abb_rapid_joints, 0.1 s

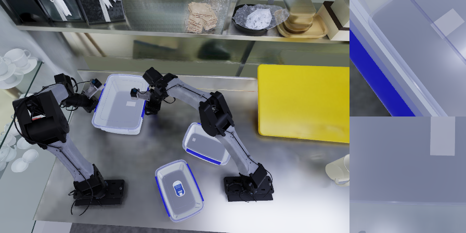R joints 44 145 128 -51 -17 -36, 382 123 45, 5 46 -89, 99 -13 -2, 70. L joints 21 112 73 -39 35 61, 398 358 60, 36 -48 -80, -72 -69 9, 0. Camera -120 13 837, 49 -2 -87, -3 -100 1
T_ROB_R: MoveAbsJ [43.7,145.3,128.0,-51.3,-17.4,-35.6], vmax, fine, tool0;
T_ROB_R: g_MoveTo 70.4;
T_ROB_L: MoveAbsJ [21.0,111.9,72.7,-39.2,35.3,61.4], vmax, fine, tool0;
T_ROB_L: g_MoveTo 0.0;

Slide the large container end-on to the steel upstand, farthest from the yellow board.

T_ROB_R: MoveAbsJ [43.8,147.2,132.5,-49.2,-21.6,-36.4], vmax, fine, tool0;
T_ROB_R: g_MoveTo 69.8;
T_ROB_L: MoveAbsJ [20.2,111.8,72.7,-39.8,37.1,60.4], vmax, fine, tool0;
